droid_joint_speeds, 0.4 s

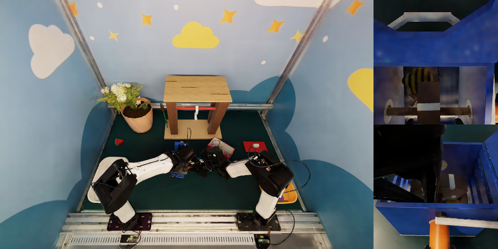R joints 37 106 37 30 -39 -26, 258 14 51, 12 86 -50, 99 -13 0, 15. L joints -47 95 58 -37 -12 -38, 254 80 64, 33 -6 -94, -15 -99 0, 32. Camera -105 57 884, 64 -2 -77, 0 -100 2

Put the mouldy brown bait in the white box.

[0.00, 0.00, 0.00, 0.00, 0.00, 0.00, 1.00, 0.00, 0.01, 0.02, -0.03, 0.01, 0.01, 1.00]
